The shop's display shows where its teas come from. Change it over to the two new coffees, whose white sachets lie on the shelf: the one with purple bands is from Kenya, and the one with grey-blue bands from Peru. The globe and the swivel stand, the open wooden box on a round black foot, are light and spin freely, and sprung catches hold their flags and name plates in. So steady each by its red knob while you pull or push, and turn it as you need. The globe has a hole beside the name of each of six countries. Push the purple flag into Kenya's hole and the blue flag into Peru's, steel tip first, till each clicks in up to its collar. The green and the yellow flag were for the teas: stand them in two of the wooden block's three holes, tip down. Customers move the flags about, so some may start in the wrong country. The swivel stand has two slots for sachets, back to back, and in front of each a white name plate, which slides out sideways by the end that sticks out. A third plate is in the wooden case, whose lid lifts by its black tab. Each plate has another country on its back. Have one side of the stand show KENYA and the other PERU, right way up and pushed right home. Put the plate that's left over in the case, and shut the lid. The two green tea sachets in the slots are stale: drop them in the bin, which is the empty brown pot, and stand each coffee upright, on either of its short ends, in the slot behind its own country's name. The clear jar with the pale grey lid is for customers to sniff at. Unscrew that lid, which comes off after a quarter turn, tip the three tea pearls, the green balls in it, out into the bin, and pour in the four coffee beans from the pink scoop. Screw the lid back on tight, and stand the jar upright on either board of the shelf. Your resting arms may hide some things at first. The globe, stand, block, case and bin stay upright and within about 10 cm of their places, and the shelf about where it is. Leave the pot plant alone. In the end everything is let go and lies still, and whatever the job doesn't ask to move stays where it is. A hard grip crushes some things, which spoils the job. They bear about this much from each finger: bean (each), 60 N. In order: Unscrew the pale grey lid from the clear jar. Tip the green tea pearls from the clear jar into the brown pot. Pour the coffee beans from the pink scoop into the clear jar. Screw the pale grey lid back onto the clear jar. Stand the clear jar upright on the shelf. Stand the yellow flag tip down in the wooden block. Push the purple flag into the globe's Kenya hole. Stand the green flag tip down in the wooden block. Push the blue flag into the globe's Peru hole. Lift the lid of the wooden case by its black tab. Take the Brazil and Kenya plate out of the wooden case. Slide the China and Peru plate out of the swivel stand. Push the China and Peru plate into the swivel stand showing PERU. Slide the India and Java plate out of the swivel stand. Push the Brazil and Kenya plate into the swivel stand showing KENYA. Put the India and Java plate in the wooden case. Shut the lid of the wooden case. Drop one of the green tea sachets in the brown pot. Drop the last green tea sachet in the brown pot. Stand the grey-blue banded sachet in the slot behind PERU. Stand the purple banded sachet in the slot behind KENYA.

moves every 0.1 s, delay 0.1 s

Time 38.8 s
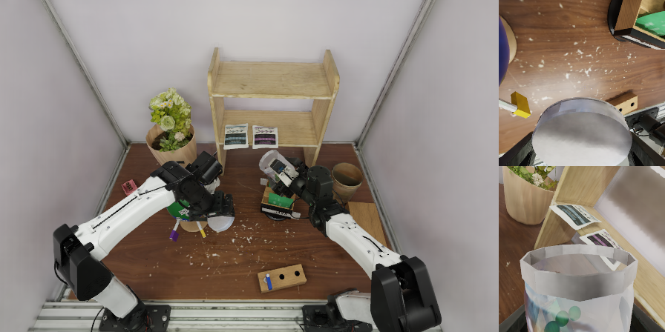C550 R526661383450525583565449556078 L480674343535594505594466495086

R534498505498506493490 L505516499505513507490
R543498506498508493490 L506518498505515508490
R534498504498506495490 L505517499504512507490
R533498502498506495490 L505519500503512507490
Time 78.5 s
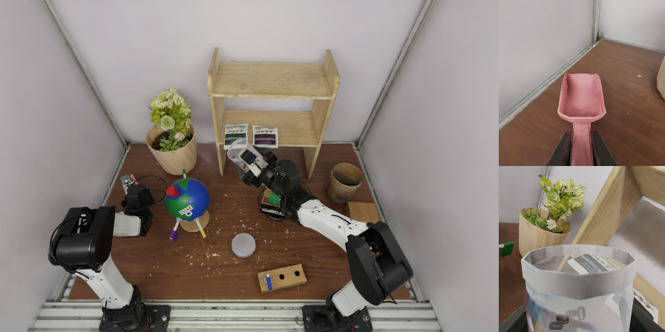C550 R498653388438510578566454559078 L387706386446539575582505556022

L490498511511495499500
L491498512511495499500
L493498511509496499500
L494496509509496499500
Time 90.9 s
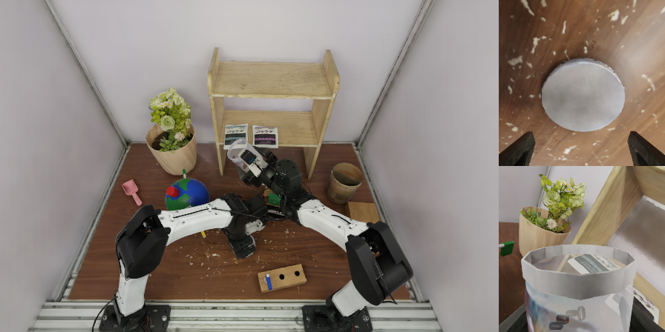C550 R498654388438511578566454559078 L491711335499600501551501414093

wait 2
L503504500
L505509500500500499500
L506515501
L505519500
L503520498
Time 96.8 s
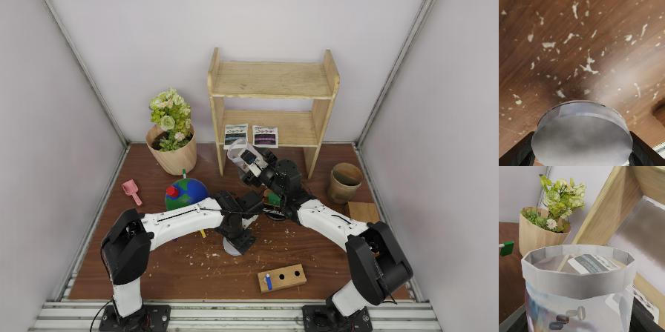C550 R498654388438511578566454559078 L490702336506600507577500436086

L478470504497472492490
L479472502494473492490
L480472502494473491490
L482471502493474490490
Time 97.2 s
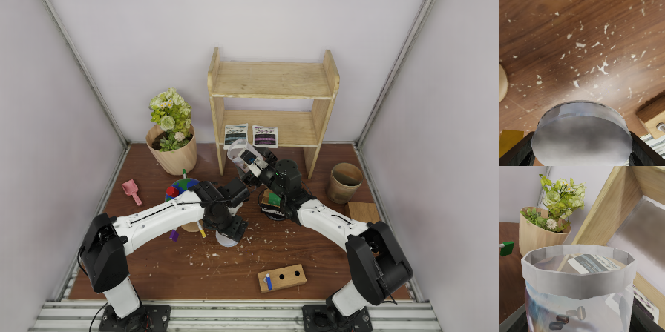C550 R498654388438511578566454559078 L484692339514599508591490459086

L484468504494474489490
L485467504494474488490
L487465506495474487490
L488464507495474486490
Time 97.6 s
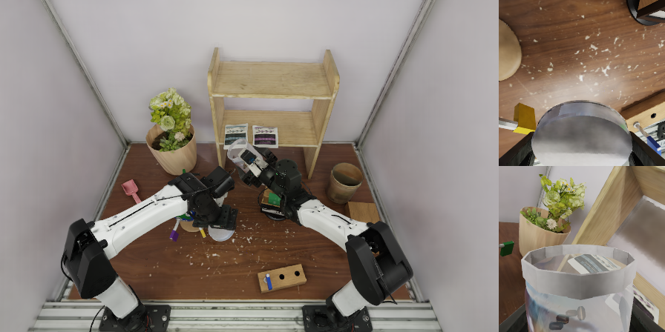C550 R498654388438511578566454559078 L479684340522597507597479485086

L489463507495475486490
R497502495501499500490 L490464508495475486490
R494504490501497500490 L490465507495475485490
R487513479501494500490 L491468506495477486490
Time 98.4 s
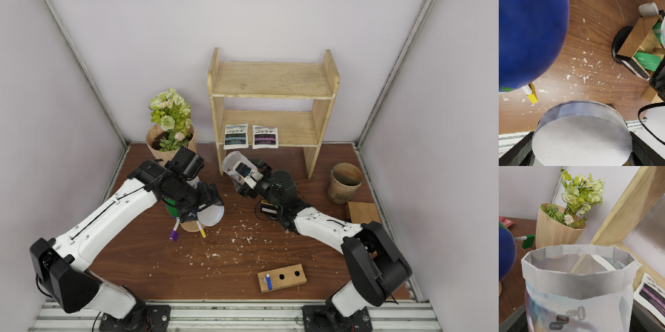C550 R493662380433514573561454565078 L472667345541590513585457531086

R483511463503491502490 L494476506497484489490
R481511460503490502490 L494477506498485490490
R480510459503489503490 L496479507498486490490
R482509462503490503490 L497481507498487491490
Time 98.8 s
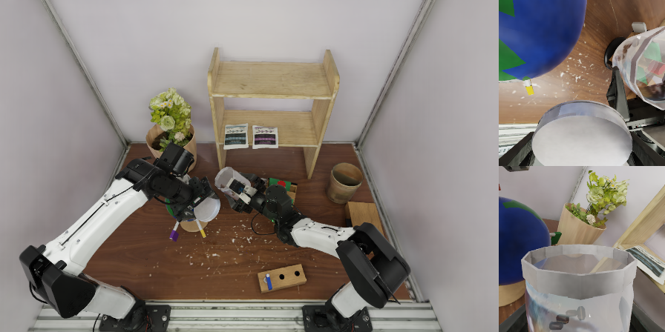C550 R487670370427515566554454570078 L469663346546587516575452546086

R487504471503492503490 L498485506499490492490
R487501475502493503490 L499487506501493494490
R487499478502493502490 L500489506502496496490
R486502477501493502490 L500491506502497497490
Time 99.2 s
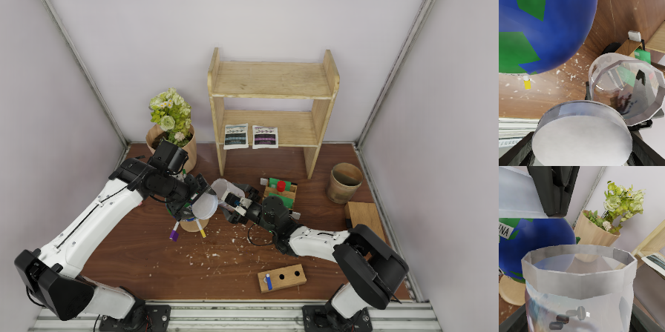C550 R482672362422513561550454574078 L468661347549585517568450554086

R488504479500493501490 L500492506502498497490
R490506481500494500490 L500492506502498497490
R492507484499495500490 L501492506503498497490
R494507487499496500490 L501492505503499498490
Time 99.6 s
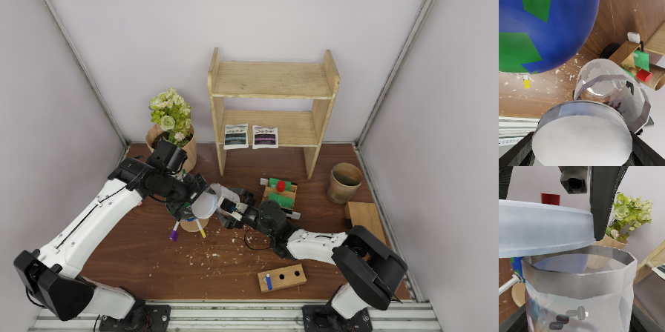C550 R478672357418511557546454576078 L468661347550585517566450556086

R494507489499496500490 L501493505503499498490
R494506489499497500490 L500494504503500498490
R492506488499496500490 L500496503
R492504488500496500490 L500498501
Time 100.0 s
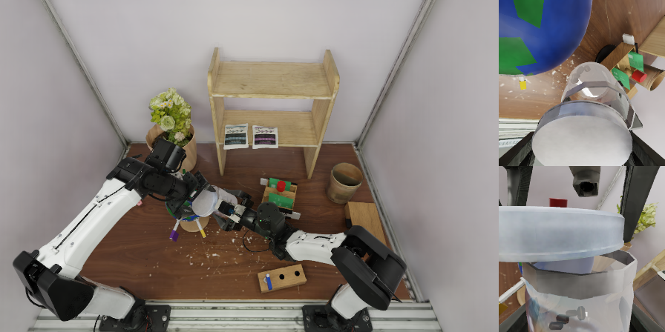C550 R476672355417511555544454577078 L468659348551584519565448555086

R495504492
R497504494
R498504495
R498504495
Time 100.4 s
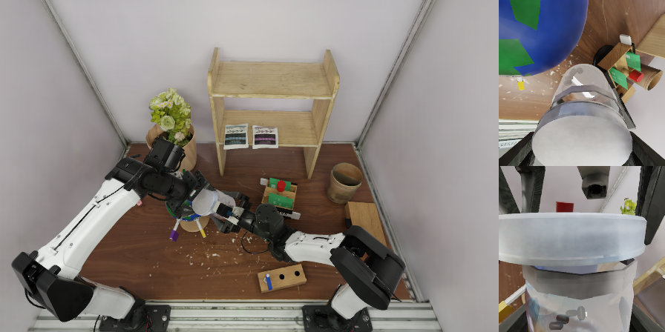C550 R475672353416510553543454577078 L468659348552583520564447555086

R498504495
R498504495
R499504496
R500504497
R500504498
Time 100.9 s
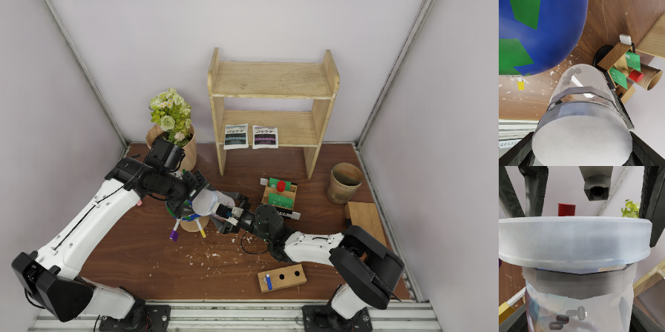C550 R474672353416510553543453577078 L468659348552583520564447555086

R500503498
R500502499
hold
hold
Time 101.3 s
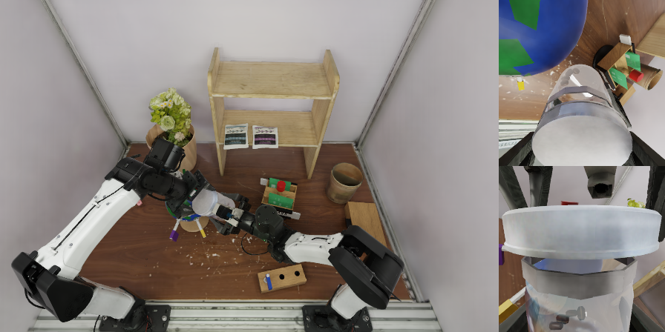C550 R474673352415511552542454578078 L468659348552583520565447555086

hold
L501503500500499501490
L501505502
L503508502
L504511503
L505513503
L505513503
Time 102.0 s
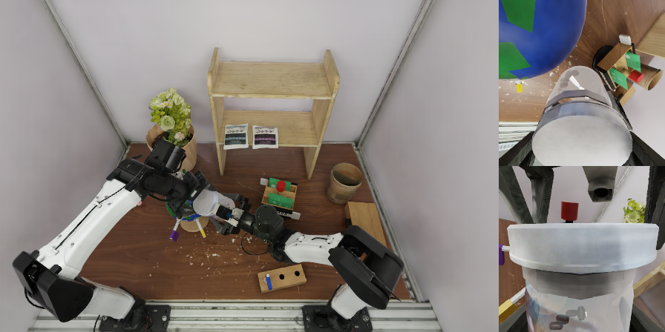C550 R474673352415511552542454578078 L469660349552583521565446554086

R499495499501499501490 L504511503
R498490499 L503509502
R497485499503499504490 L503507501499499501490
R496481498504498505490 L504507501
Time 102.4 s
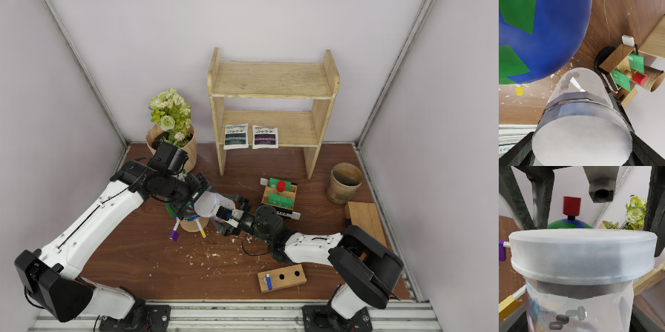C550 R475674352416512552541454578078 L469662349551583521565447554086

R496478498504498506490 L504507501
R495475497505498506490 L504508501498499501490
R495474497505497507490 L504508501
R495475497505498507490 L504508501
R495475497505498507490 L504508500
R495474497505498507490 L504508500503507503490
R495474497505497507490 L504506501508515505490
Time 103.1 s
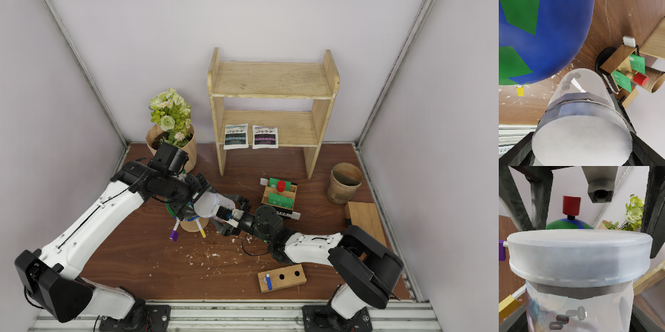C550 R475674352416513552542454578078 L469663349550584521565447554086

R495474497505497507490 L504504501514526506490
R495474497505497507490 L504504500518533508490
R495475497505497507490 L504504500521538509490
R495476497505498506490 L505504499522541509490
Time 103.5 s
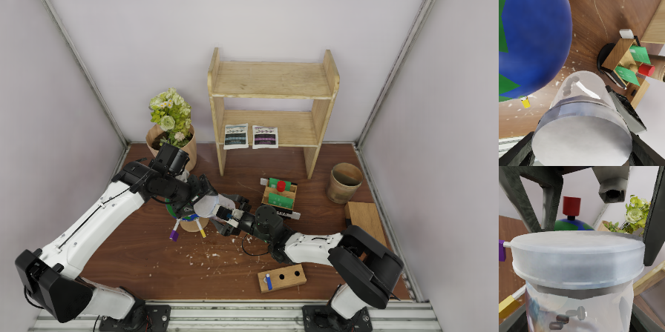C550 R474673352415511551541454578078 L469663349549584522578446533086

R499486500502500503490 L502505500523542511490
R499486500502500503490 L502506500523542511490
R499487500502500503490 L502506500524543511490
R499487501502500503490 L502506500524543511490
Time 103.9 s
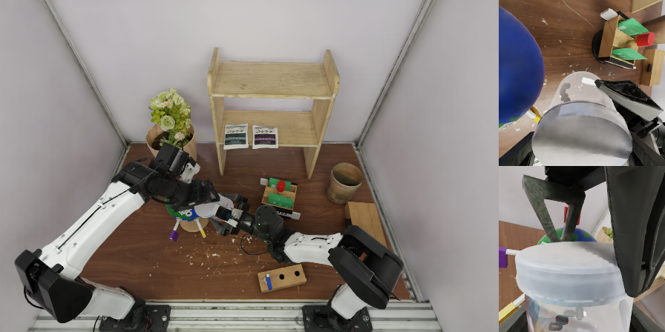C550 R474672351414509550541453578078 L469663349550584522586451490086

R499487501502500503490 L502506500524543512490
R500487500502500503490 L501506500524543512490
R500488500502500503490 L501506500524543512490
R500488500502500504490 L501507500524544512490
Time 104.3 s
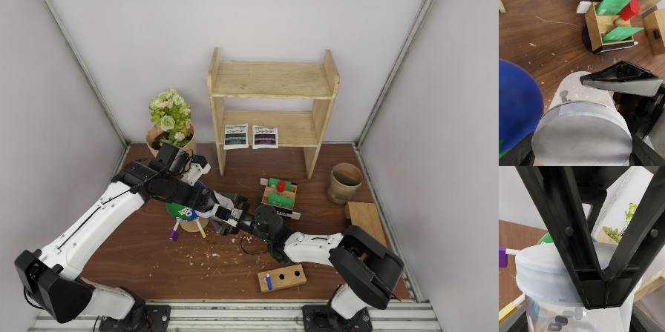C550 R474672351414510550541453578078 L469662349551583522578466448086

R500488500502500504490 L501507500524544512490
R499489500502500504490 L501507500525544513490
R499489499502500504490 L500508500523541512490
R499490499501499504490 L500508499521539512490
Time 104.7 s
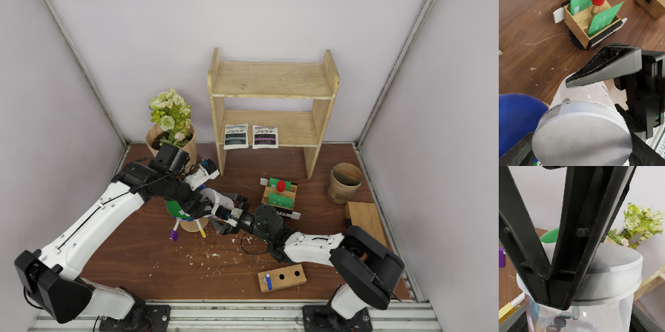C550 R474671352415510551541452578078 L470662350551583523555488418086

R499491499501499504490 L500509499515529509490
R499491498501499503490 L499509499509520507490
R498493497500498503490 L499511498507518507490
R497494496499497503490 L498511497506517508490
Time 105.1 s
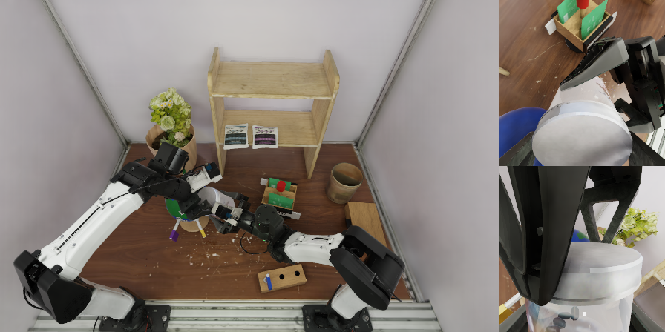C550 R474670353416508553543451576078 L470661350553582524543498410086

R497494496499497503490 L498512497506517508490
R497494495499497503490 L498512496506516508490
R497495496499497503490 L498512496506516508490
R497495496499497503490 L498512496506516508490
R497495496499497503490 L498512497506516508490
R498496496499497502490 L498513497505516508490
R498496496499497502490 L498513497505516508490
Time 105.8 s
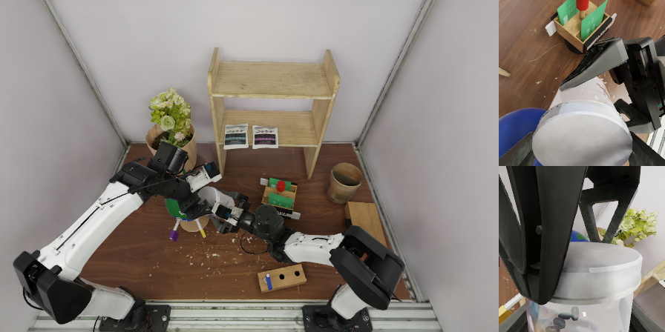C550 R474670353416508553543451576078 L470661350553581524543498410086

R498496496500497502490 L498514497506516509490
R498497497 L498514497506516509490
R498497497 L497515497506516509490
R498497497 L497515497506516509490
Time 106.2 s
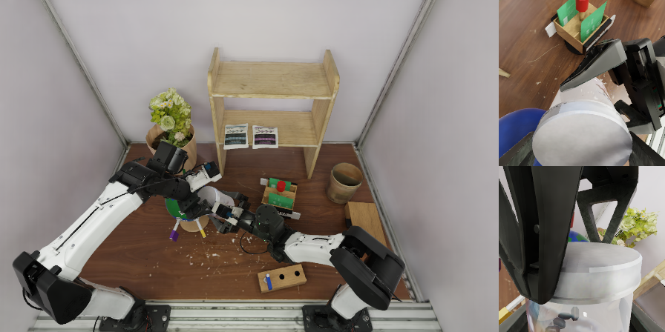C550 R474670352415507553544453577078 L470660350554581524543498410086

R498497498 L498515497506516509490
R498498498 L498516497506516509490
R498498498 L498516497506516510490
R499498498 L498516497505516510490
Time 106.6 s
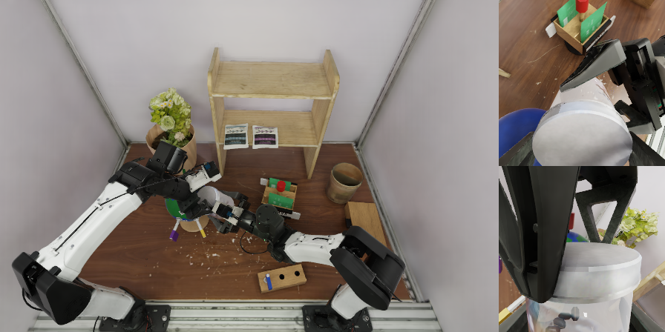C550 R474669352415507552544454577078 L470660350554581524543498410086

R499498498 L498516497505516510490
R499499499 L498516497505516510490
R499499499 L498517498505516510490
L498517498506516510490
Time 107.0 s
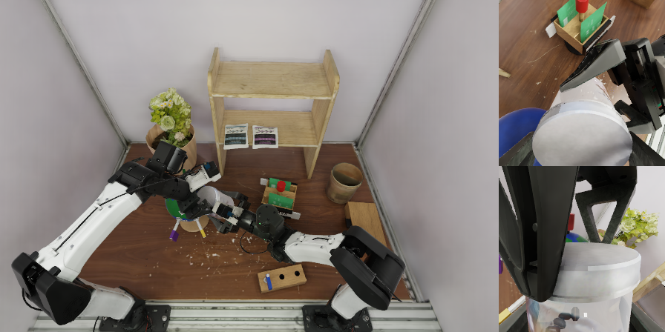C550 R474669352415506552543454577078 L470660350554581524543498410086

L498517498506516510490
L498517498505516510490
L498517498505516510490
L498517498505516510490
L498517498505516510490
L498517498505516510490
L498517498505516510490
R501500501501500500490 L498515499504513508490
R502500502500501500490 L497513500503509506490
R502500502 L498508500501505504490
R502500502 L499504501500500501490
R502501502 L499503501
R503502503 L500503502500500501490
R504504504500503499490 L501504503500501501514
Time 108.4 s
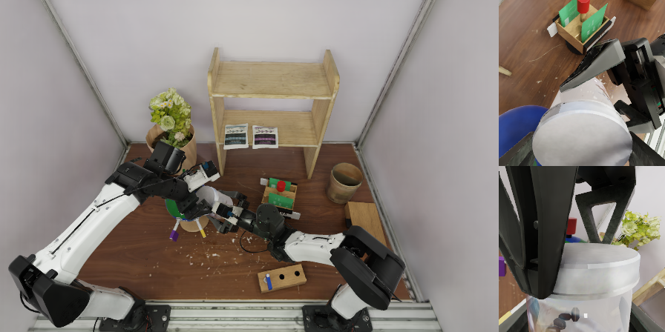C550 R473668351413506549542454579078 L470659349554580525545498411086

R505504505500504499490 L501505504500502501508
R505504505500504498490 L501505504501502501507
R508522511497508493490 L499506505
R509544515492510488490 L494507509501498504500
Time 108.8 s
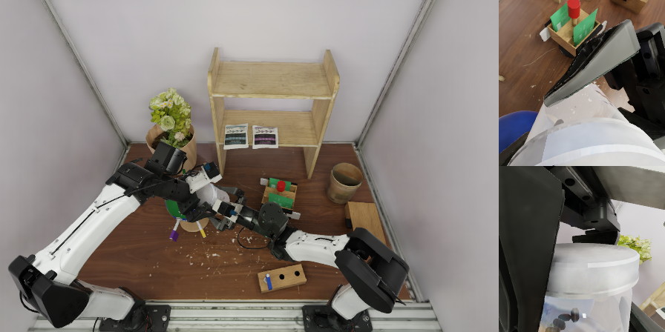C550 R472657349410493544542453578078 L472658347557579522541496409093

R508544515492510488490 L494508508501498504500
R508543514492509488490 L491504504500498504500
R507540513492508489490 L487499500499499504500
R506536511493507489490 L485492496499499503500
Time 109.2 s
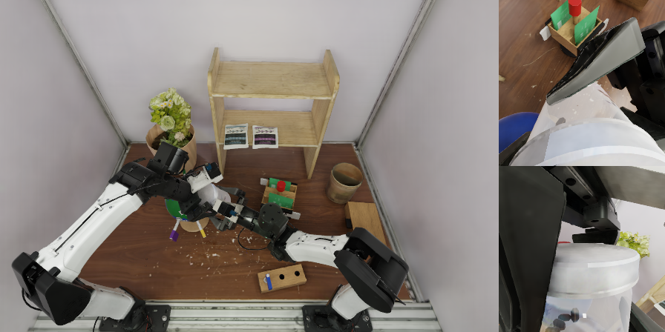C550 R473659350412494546543453577078 L472660349556580522541496409093

R505534509493506490490 L483486494
R505530507494504491490 L483481493
R503523505494502493490 L489478493
R501517502495501495490 L494478493
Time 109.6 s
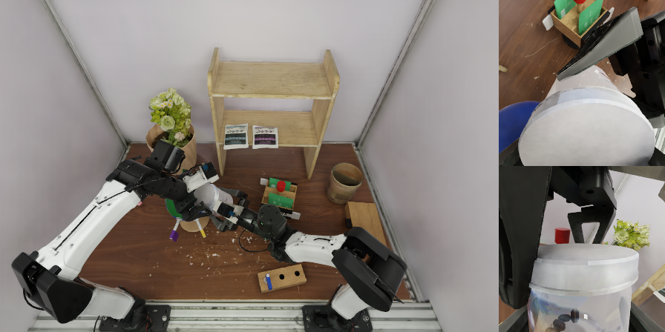C550 R474664351414500551545453576078 L467660349552583521542496409093

R499511500497500497490 L496477494502500497500
R499506500 L498476495503500496500
R499502500 L499475496503500495500
L501476496503501495500
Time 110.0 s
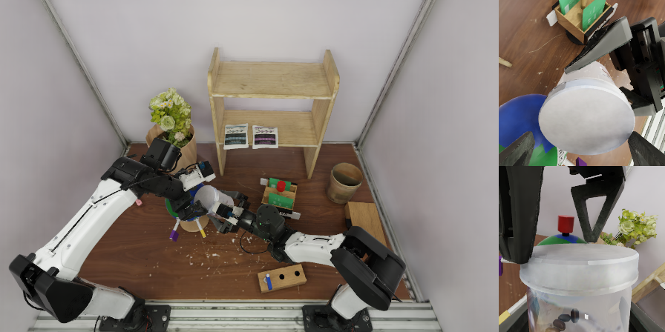C550 R474668352415506552544454577078 L465658349550584522543498410093

R499497499 L503478496503501495500
R499495500 L505482492502502495500
R499494500 L505486490501502495500
R499494500 L506486490500503495500
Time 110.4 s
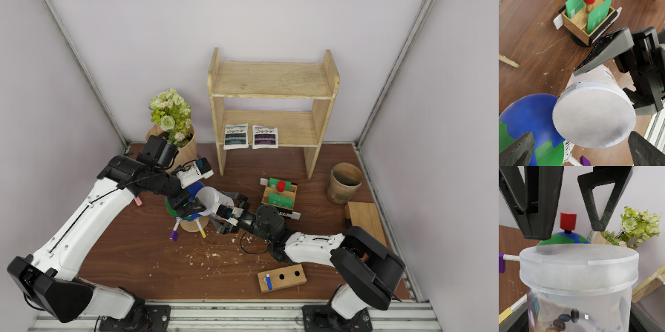C550 R474669352414507551543454578078 L464656350550583525545500411093

R499494500 L506485490500503495500
R500494500 L506486490500503495500
R500494501 L505488491500502495500
R500495501 L504492492500502497500
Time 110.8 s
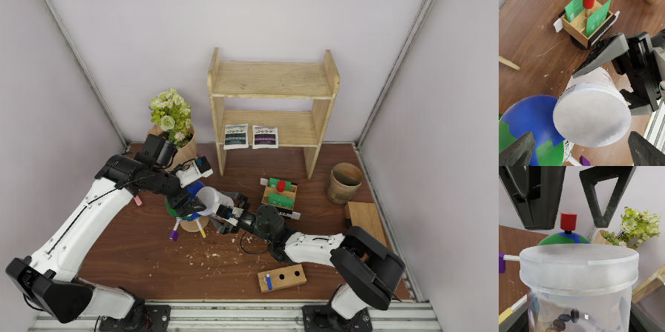C550 R474669352414507551543454578078 L464654350551582525544500410093

R499495500 L502497495
R499497500 L502500498
R500497500 L501502500
R500498501
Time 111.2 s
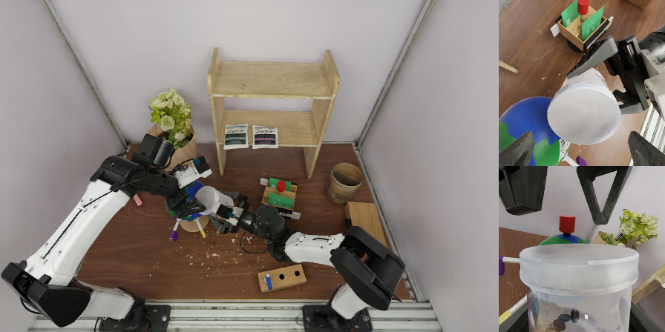C550 R474668352414505551543454577078 L465652348554581524543499410093

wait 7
R507501506498504499490
R514503512497507498490
R525500520496512498490
R535494527495517499490
R537490527495519500490
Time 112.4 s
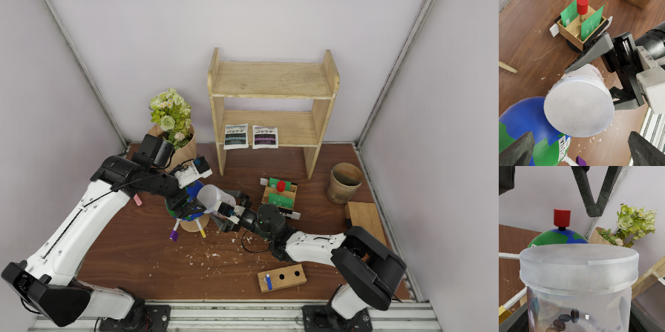C550 R477669355417507555546454576078 L465653348554581524543499410093

R538477531495520503490
R538469536495522505490
R536454541496523507490
R534445540497522508490
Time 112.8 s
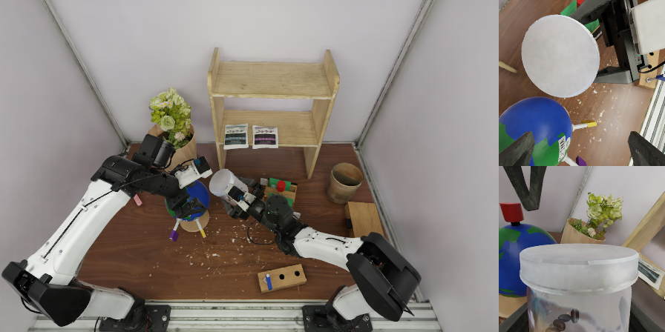C550 R487661365428506570561458567078 L465653348554581524543499410093

R530442537497521508490
R529444535497520507490
R527446534496519507490
R527447534496519506490
